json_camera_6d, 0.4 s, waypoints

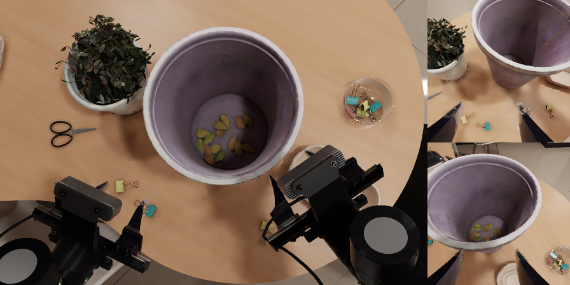R 113 39 553, -42 -59 69, 83 -56 3, 59. L -135 82 567, 38 -60 70, 91 40 -15, 60. Camera 857, -8 -14 -99
{"right": {"position": [0.113, 0.039, 0.553], "rotation": [-0.368, -0.584, -0.724, 0.830, -0.557, 0.028], "gripper": 0.059}, "left": {"position": [-0.135, 0.082, 0.567], "rotation": [0.190, -0.692, -0.696, 0.906, 0.397, -0.148], "gripper": 0.060}}

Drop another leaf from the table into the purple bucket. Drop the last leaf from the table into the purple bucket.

{"right": {"position": [0.154, 0.098, 0.541], "rotation": [-0.373, -0.654, -0.658, 0.864, -0.503, 0.011], "gripper": 0.060}, "left": {"position": [-0.181, 0.136, 0.578], "rotation": [0.142, -0.758, -0.637, 0.949, 0.287, -0.131], "gripper": 0.060}}
